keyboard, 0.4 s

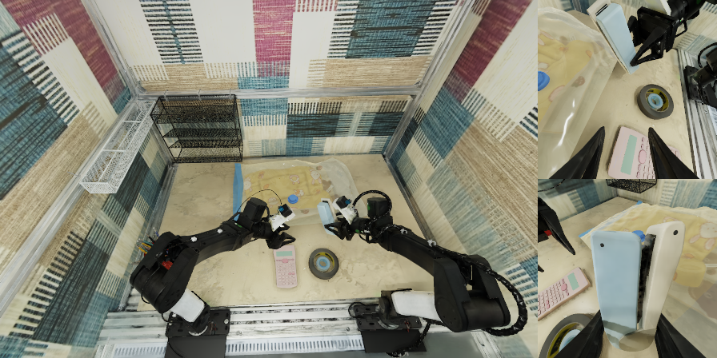R 222 768 429, -71 53 46, 60 13 79, 55. L 57 760 376, 82 55 15, 31 -22 -92, 54. Camera 874, -2 77 64, 100 2 0

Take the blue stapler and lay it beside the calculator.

R> a50 f1 s11 i3 q13 j9 x7 L> a23 r12 w15 i5 e5 l11 x1
